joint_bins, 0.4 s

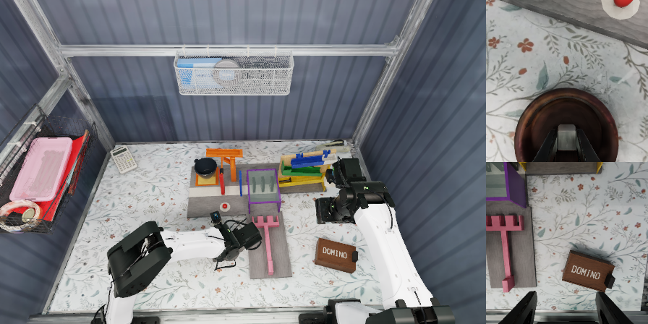R joints 2 73 73 -73 1 1, 255 -299 217, 31 1 -95, 0 -100 0, 56. L joints -60 116 71 -40 -29 -78, 253 27 20, 45 18 -87, 36 -93 -1, 16. Camera -113 -45 925, 63 0 -78, -2 -100 -1

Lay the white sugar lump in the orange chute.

128 128 128 128 128 128 164 128 115 135 109 124 135 36
